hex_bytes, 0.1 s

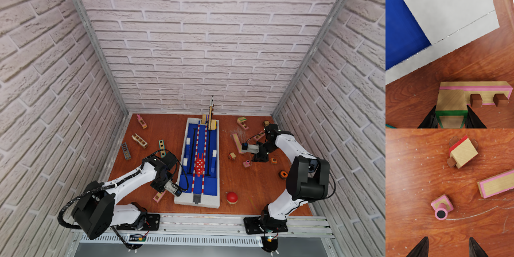R 356 798 436, -25 96 11, 20 -6 98, 44. L -143 828 281, 0 100 2, -54 2 -84, 31. Camera 890, 1 78 63, 100 -1 0

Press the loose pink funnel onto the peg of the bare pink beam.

7FD7FB81A8097F580481B8017FF819800800800FFF
